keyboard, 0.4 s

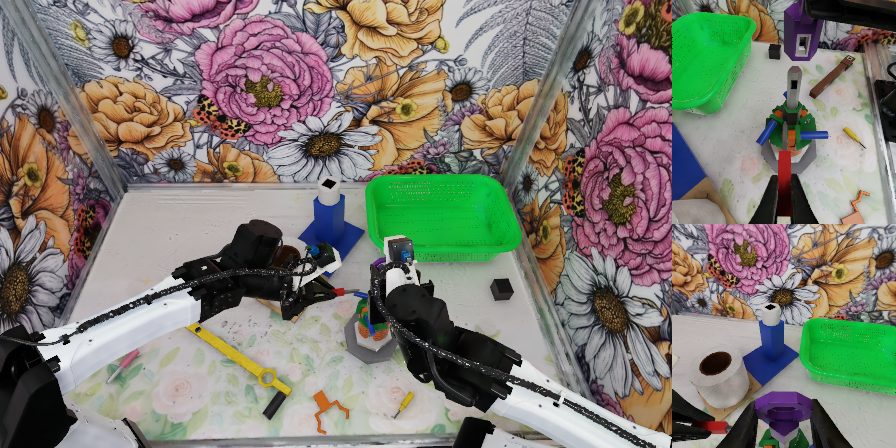R 86 580 395, -19 26 95, 98 -1 20, 38. L -11 661 396, 82 54 18, 21 0 -98, 8. Camera 876, 0 76 65, 100 0 0

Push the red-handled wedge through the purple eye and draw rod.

R> r1 s1 x38 L> x8
